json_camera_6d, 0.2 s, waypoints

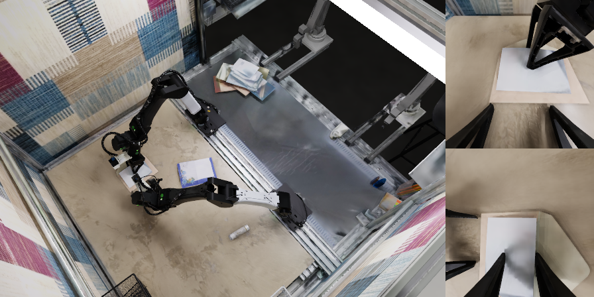R -429 94 1596, -23 80 56, -64 -56 53, 46. L -376 180 1564, -54 -29 79, 75 -59 30, 85. Camera 1491, 0 -45 -89
{"right": {"position": [-0.429, 0.094, 1.596], "rotation": [-0.733, 0.236, -0.638, -0.639, -0.558, 0.529], "gripper": 0.046}, "left": {"position": [-0.376, 0.180, 1.564], "rotation": [-0.379, -0.751, -0.541, 0.748, -0.592, 0.298], "gripper": 0.085}}

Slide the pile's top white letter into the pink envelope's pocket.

{"right": {"position": [-0.415, 0.107, 1.590], "rotation": [-0.737, 0.232, -0.634, -0.641, -0.535, 0.550], "gripper": 0.045}, "left": {"position": [-0.374, 0.182, 1.568], "rotation": [-0.393, -0.748, -0.534, 0.746, -0.599, 0.290], "gripper": 0.085}}
